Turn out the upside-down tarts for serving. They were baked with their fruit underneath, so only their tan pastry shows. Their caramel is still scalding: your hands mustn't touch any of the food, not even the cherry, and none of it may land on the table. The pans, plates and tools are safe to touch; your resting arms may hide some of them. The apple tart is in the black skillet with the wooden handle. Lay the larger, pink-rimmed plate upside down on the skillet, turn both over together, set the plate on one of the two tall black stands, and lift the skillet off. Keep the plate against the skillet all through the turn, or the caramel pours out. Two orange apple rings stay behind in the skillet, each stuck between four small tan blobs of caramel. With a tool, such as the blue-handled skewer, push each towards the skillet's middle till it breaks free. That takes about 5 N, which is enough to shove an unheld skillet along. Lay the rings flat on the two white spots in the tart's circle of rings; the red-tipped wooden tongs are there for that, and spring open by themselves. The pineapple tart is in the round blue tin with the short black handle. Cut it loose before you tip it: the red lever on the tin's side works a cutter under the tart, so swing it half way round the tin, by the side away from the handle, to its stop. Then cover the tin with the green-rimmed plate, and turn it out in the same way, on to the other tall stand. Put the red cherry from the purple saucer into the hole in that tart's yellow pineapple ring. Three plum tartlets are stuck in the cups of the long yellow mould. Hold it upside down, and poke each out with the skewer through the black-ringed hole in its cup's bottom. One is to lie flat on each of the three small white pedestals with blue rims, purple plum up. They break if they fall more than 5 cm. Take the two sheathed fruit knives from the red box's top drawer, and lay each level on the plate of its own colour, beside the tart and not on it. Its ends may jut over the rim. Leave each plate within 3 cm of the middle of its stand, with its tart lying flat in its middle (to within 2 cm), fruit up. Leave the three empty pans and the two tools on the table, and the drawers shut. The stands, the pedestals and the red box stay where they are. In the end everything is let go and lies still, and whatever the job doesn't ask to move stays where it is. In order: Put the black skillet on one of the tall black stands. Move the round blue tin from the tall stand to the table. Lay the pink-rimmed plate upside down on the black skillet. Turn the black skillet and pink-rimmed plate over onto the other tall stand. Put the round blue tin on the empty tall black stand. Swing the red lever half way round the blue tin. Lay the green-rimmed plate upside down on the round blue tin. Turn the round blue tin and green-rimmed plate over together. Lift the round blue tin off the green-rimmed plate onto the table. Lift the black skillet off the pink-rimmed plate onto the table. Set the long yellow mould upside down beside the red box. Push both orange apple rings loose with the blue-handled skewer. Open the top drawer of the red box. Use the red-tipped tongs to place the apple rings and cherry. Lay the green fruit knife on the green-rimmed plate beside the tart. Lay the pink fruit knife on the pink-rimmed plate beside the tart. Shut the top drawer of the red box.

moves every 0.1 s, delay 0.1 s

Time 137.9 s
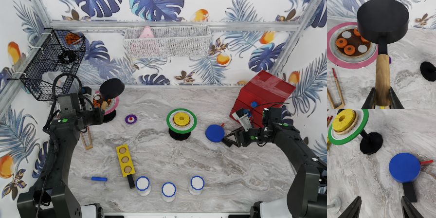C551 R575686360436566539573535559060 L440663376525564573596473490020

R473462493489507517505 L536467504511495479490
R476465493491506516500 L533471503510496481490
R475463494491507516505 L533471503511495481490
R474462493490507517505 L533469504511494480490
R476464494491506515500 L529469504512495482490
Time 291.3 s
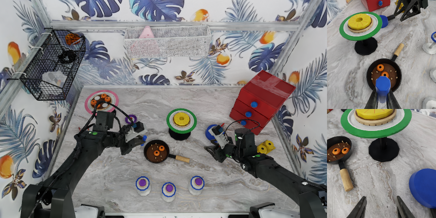C551 R556696355443559558574506567044 L481679349574561527528508404014

R534476524498530501500 L452516476487500532490
R534476522498530501500 L451516476487500532490
R534477521498530501505 L451518477487500531490
R535476522498530501505 L450519478487500531490
R536476522499530501500 L450521479487500531490
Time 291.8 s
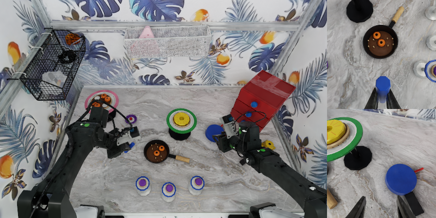C551 R567688364468561572593508535049 L465683341546587518527506404014

R537477521499530501500 L449522479487500532490
R537480520498531501500 L449523480487500532490
R537482519497531500500 L448523481487500532490
R537482519497531500500 L447526481487500532490
R538482518497531500500 L447529479486500532490
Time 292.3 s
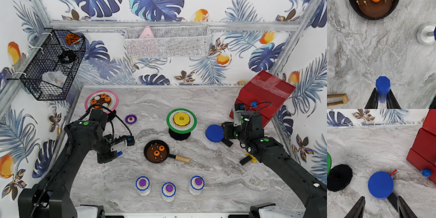C551 R576680371490562578599510505049 L451689336518598510525505403014

R530488512498523500500 L459523483489500524490
R529489511498523500500 L459522484489500524490
R530488511498524500500 L457523484490500525490
R525488510499520500500 L463521486490500521490
R526485511499521500500 L463524486490500521490
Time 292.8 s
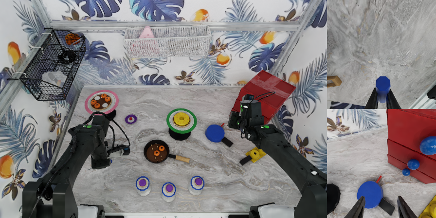C551 R586674377513565575596510475049 L437699330488599499525502403014

R528486510499522500500 L463527489491500522490
R525487510499520499500 L466525489492500520490
R528487509499522499500 L472526491493500516490
R528488508498522499500 L477523496496500513490
R527488508498520499500 L482521497496500510490
